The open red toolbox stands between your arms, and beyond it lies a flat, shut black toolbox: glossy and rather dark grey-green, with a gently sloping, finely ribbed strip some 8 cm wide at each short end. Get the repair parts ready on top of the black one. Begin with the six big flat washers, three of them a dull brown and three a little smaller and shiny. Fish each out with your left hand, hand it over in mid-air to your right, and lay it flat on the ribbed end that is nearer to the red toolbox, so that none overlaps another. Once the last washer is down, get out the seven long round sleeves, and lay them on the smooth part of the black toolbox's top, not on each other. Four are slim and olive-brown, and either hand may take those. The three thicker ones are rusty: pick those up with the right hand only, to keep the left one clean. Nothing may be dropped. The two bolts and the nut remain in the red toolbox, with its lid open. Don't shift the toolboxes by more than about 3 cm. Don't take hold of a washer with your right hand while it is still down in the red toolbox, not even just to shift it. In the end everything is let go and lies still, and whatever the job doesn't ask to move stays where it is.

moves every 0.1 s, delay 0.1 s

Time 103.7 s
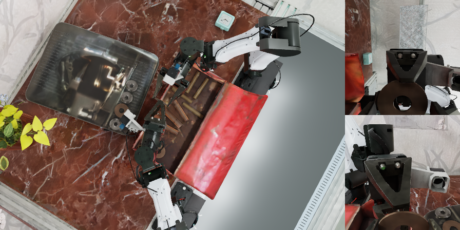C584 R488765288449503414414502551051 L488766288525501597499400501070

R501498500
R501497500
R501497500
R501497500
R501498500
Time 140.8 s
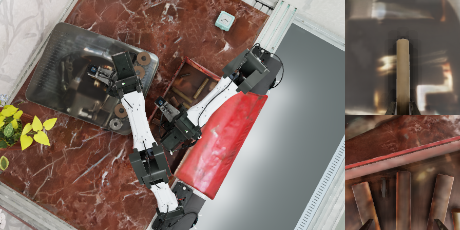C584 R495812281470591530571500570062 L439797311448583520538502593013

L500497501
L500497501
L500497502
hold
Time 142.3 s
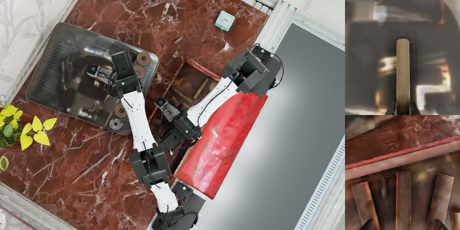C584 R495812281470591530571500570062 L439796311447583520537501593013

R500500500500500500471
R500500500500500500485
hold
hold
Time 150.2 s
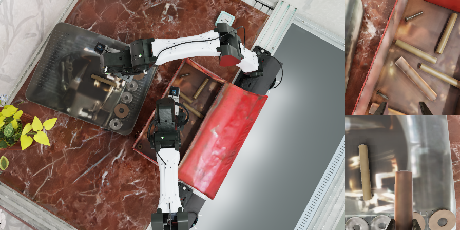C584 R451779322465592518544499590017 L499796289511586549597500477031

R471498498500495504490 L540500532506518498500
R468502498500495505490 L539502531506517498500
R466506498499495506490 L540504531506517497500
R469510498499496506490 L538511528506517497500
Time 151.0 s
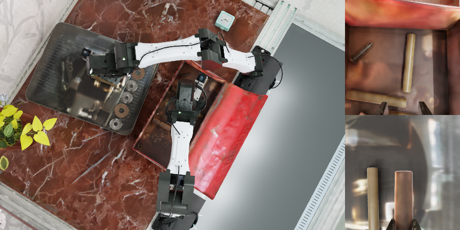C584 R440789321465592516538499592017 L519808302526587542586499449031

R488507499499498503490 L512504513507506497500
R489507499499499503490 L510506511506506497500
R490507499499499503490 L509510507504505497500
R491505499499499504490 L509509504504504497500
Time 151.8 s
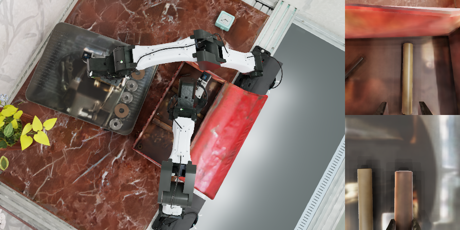C584 R440795321466593515538498593017 L520813305529584545583501445031

R490498499499499505490 L506509499502502497500
R491497499500499504490 L506507499502502497500
R491497499500499504490 L506503500502502497500
R491497500499499504490 L506502500502502497500
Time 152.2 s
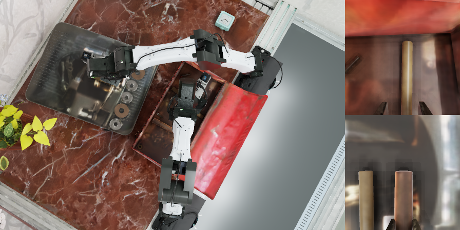C584 R440795321465592515538499593017 L521815305529584545583501445032

R492497500499499504490 L505502499502502497500
R492497499500499504490 L505502499501502497500
R492497499500499503490 L504501499
R492497500500499503490 L503500501
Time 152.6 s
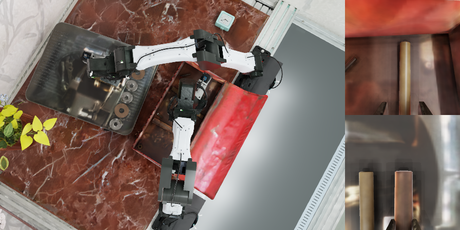C584 R439795321465592515538499593017 L521815305531583545583500444032

R492497499499499503490
R493497499500499503490
R494497500
R496498500
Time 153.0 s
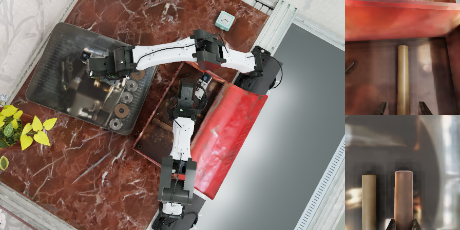C584 R438795321463592515537500593017 L522815305533583546582499443032

R498498500
R499498500
R499498500
R499498500
R499498500
R499498500
R499498500
R499498500
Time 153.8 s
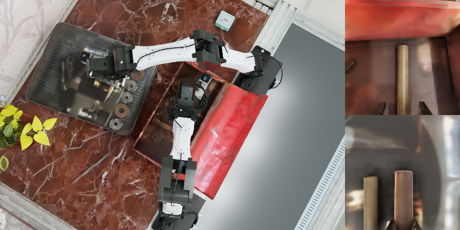C584 R438795321462591515537500593017 L522815305533583546582499443032

hold
hold
hold
hold
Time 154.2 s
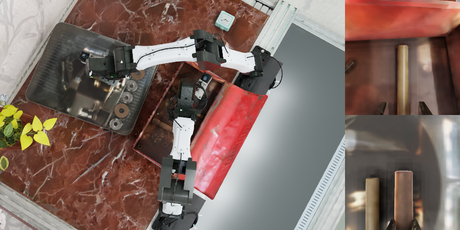C584 R437794321462591515537500593017 L522815305533583546582499443032

L500504499
L500508499
L500510500
R501502501 L500509502
R501504501 L500506504
R501507501 L501505505503500501500
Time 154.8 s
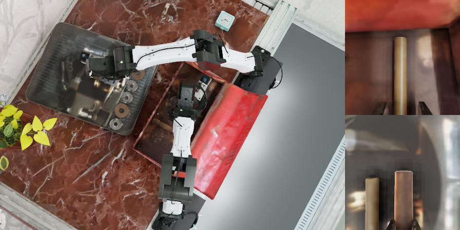C584 R437794321462591515537500593017 L522819304532584543582498443032

R501508500 L501504505503500501500
R502508500 L500502505503500501500
R503507500 L500499505
R502505500 L500498505
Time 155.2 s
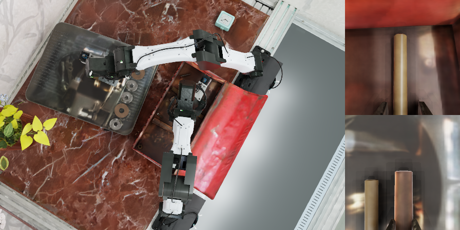C584 R437795321461591515537500593017 L522821304532584544582498443032

R503505500 L500497504
R503504500 L500498504
R503504500 L500498503
R502503500 L501499502
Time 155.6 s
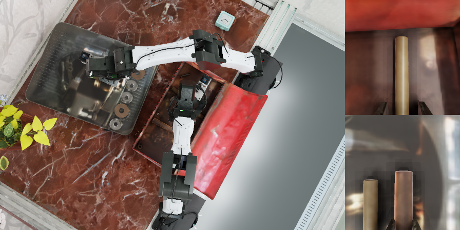C584 R437796321461591515537500593017 L522820305532583545582499443032

R502502500
R502502500
R502502500500500499514 L500500500500500500468
R502502500499500499511 L499500500500500499468
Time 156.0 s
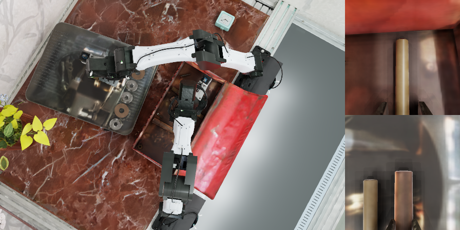C584 R437796321461591515537500593017 L522820305532583546582500443013

R502502500500500499509 L499500500500500499487
L500500500500500499488
R500498500 L500500499500500499488
hold
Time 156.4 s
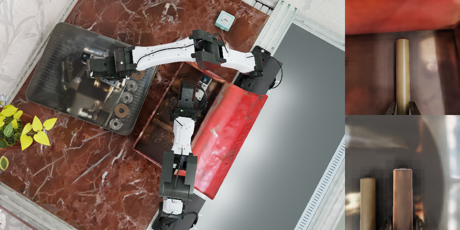C584 R438797321462591515537500593027 L522820305532583546582500443013

hold
hold
hold
R500498500
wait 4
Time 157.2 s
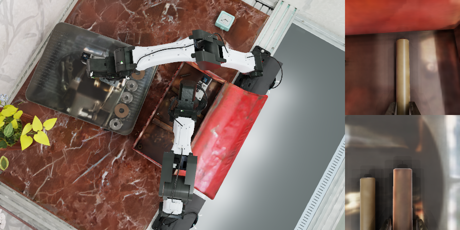C584 R438797321463591515537500593027 L522820305532583546582500443013

R499498500
hold
hold
hold
R499499500499500501510 L501494500
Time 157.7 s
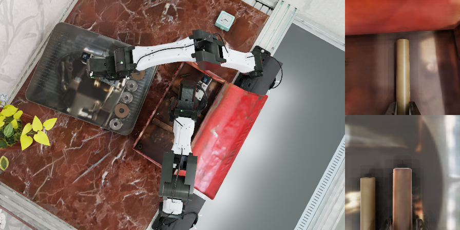C584 R438797321462591515537500593027 L522820305532583546582500443013

R499500500499500500510 L501489501
R499500500499500500505 L501481500
L501473500
L499466499
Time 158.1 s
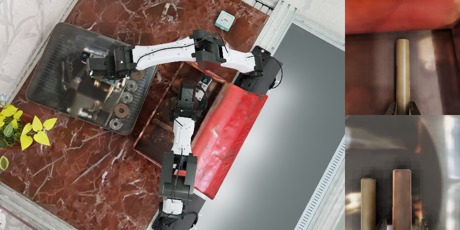C584 R437796321462591515537501593037 L522820304533584544582498442013

R501502499 L497461502
R501502499 L496459503504499501490
R501502500 L496459503504498501490
R501502500 L494462502504497501490
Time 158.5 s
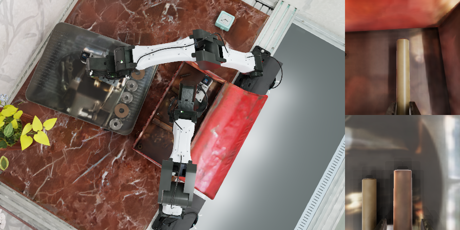C584 R437796321462591514537501593037 L522813301533585542582497442013

L492464502504495501490
R501497500 L489464501504493501490
R501492500 L486464500505491501490
R500485500 L477461496504488502490
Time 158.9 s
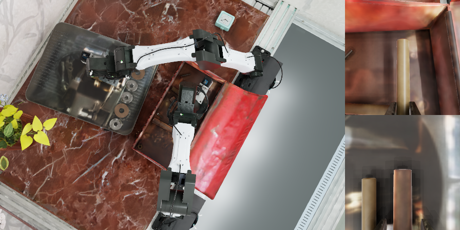C584 R438795321462592514537501593037 L522807299533584543583496444013

R500482500 L468459491504484502490
R501488500 L468467489503484503490
R510491502 L464474485501483503490
R518490504501501497500 L461479483500481503490
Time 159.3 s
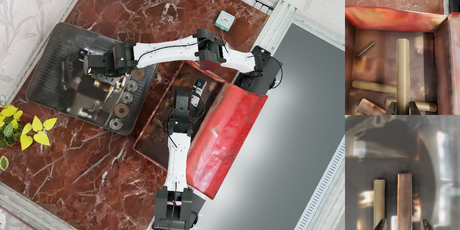C584 R437788321460591514537502593037 L515797295528583549589497454013

R522485505 L457480481500480503490
R529479507 L454480480501478503490
R532471509 L454480481502477503490
R530472509500501503500 L458484483502479503490
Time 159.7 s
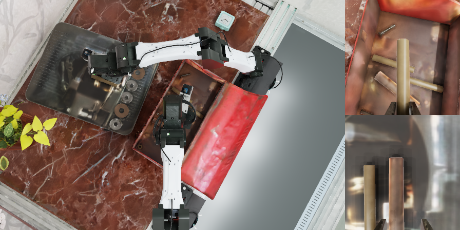C584 R445788322466593515537499593037 L503793288519583552595497470013

R530475510500502505500 L458486482501478503490
R531482510500502505500 L456486481501477503490
R529487509500501504500 L460486484501479504490
R529485509500501505500 L460485484502479504490
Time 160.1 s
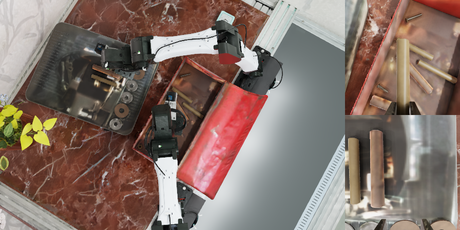C584 R457785325467593515538499592037 L492791282508584554599497489013

R531485510500501506500 L460485483502478504490
R532487509500501505500 L462487483501479504490
R534486510500501505500 L462486483501479504490
R533487510500501505500 L463486483501480504490
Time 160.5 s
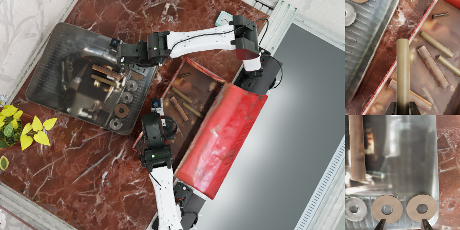C584 R467783328465593516540499592037 L483789277499584555600497506013

R539490511500501504500 L461487482501479504490
R541491507500501503500 L460486481501478504490
R542492503501501504500 L460486482501478504490
R542494500501500503500 L460486482501479504490
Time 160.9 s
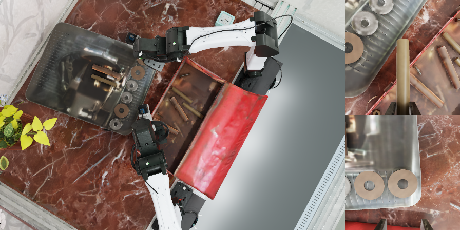C584 R481781331465592516542500591037 L474787271489584553597497524013

R538499488501501503500 L459485484501479504490
R533502478501502503500 L457484487501478504490
R529506470501502502500 L457482491501479505490
R520508467501504502500 L456480500502479505490
